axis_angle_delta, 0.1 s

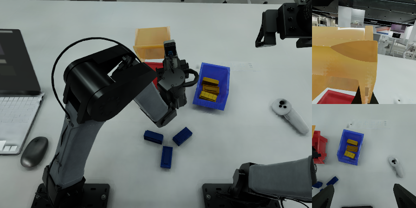R 273 -282 318, 47 -3 -88, -3 -100 2, 92. L 416 -46 170, 99 8 13, 6 -99 16, 7. Camera -77 1 567, 58 0 -81, 0 -100 0

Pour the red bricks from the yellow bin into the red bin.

right position: 0.0 0.0 0.0
left position: -0.4 -0.5 -1.8; rotation: 1.00 0.02 -0.06 8.3; gripper: 0.0
